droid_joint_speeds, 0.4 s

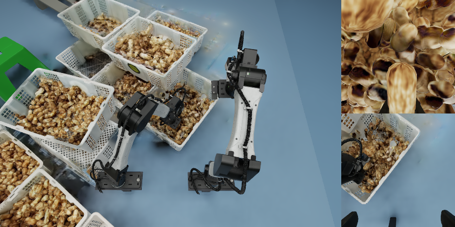R joints -12 78 98 -83 -7 -11, 282 -246 495, 46 3 -89, 2 -100 -2, 94. L joints -36 128 68 -13 0 0, 343 -38 104, 22 -17 -96, -58 -81 1, 24. Camera -175 -41 1124, 50 2 -87, 1 -100 -1

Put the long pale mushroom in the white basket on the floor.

[0.00, 0.00, 0.00, 0.00, 0.00, 0.00, 0.00, 0.01, 0.00, 0.00, 0.00, 0.00, 0.00, 0.51]
